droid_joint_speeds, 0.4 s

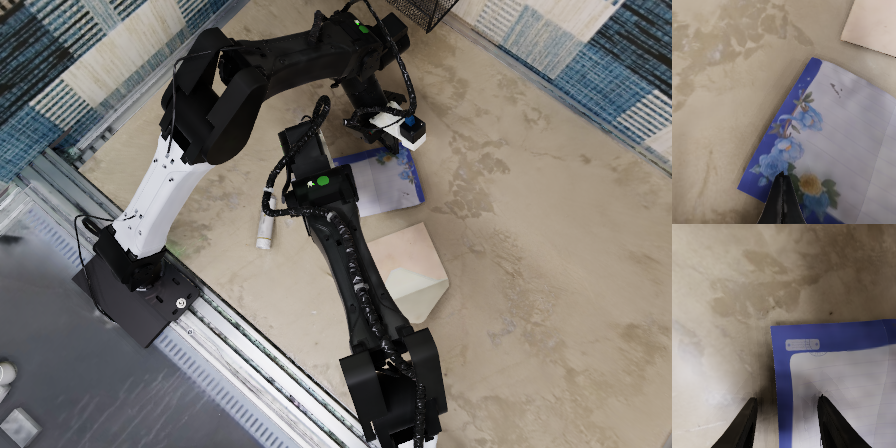R joints 58 144 123 -50 13 3, 323 156 19, 35 15 -93, 77 -61 19, 45. L joints -9 140 111 -56 41 86, 455 116 19, -7 -66 -75, -99 11 -1, 0. Camera 142 -2 771, 17 14 -98, 64 -77 1

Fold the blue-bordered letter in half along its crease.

[0.00, 0.00, 0.00, -0.01, 0.00, 0.00, 0.53, 0.00, 0.00, 0.00, 0.00, 0.00, 0.00, 1.00]
